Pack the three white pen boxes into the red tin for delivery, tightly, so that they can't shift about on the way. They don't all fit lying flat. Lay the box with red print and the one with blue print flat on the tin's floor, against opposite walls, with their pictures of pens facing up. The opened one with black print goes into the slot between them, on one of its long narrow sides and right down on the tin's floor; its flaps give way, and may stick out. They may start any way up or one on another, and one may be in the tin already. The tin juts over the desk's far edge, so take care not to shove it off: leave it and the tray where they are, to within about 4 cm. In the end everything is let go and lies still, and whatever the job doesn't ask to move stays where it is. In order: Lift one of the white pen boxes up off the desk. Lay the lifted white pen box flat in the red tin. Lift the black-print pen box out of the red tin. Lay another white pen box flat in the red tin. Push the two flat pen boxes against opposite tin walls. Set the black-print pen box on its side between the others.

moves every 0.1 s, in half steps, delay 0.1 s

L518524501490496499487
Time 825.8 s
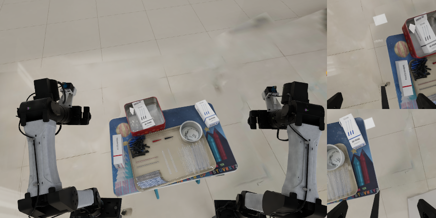C557 R595669349498590543600501503095 L417671354502592540600499499095

L534548503482494499487
L536554503480492500492
L536562503476486498500
L535562505474482500500
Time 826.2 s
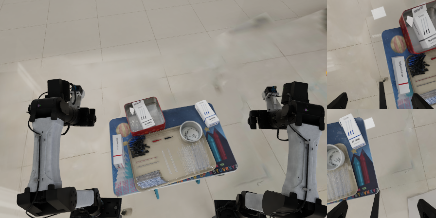C557 R595669349498590543600501503095 L424679354502595531600498499082

L543570505472482500500
L530556504478484500500
L528558502476482500500
L532558503476482500500
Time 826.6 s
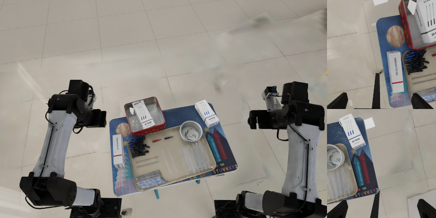C557 R595669349498590543600501503095 L430688355502598519600498504082

L544570502470482500500
L536560499476484500500
L530560498478484500500
L526560496480484502500
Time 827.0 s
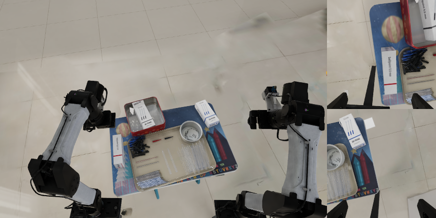C557 R595669349498590543600501503095 L437698356502600506600498509082

L530566498478486502500
L530564498478488502500
L520554496482490501500
L511542493488490501500
